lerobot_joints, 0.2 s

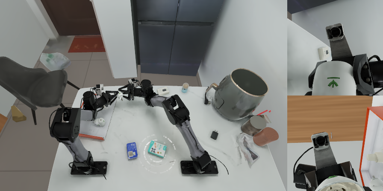R joints 34 145 99 47 -55 93, 442 148 144, 4 100 2, -5 2 -100, 51. L joints -1 103 40 50 50 -66, 419 176 149, 61 -77 -16, -10 -27 96, 44. Camera -166 -24 980, 57 2 -82, 0 -100 -3
{"right_j1.pos": 33.5, "right_j2.pos": 144.9, "right_j3.pos": 99.1, "right_j4.pos": 46.8, "right_j5.pos": -54.8, "right_j6.pos": 92.8, "right_grip.pos": 55, "left_j1.pos": -1.1, "left_j2.pos": 102.7, "left_j3.pos": 40.2, "left_j4.pos": 50.1, "left_j5.pos": 49.6, "left_j6.pos": -65.8, "left_grip.pos": 48}

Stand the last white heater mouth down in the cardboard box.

{"right_j1.pos": 33.4, "right_j2.pos": 145.1, "right_j3.pos": 99.7, "right_j4.pos": 46.3, "right_j5.pos": -55.4, "right_j6.pos": 92.3, "right_grip.pos": 74, "left_j1.pos": -0.9, "left_j2.pos": 102.7, "left_j3.pos": 40.2, "left_j4.pos": 49.7, "left_j5.pos": 49.7, "left_j6.pos": -65.8, "left_grip.pos": 0}
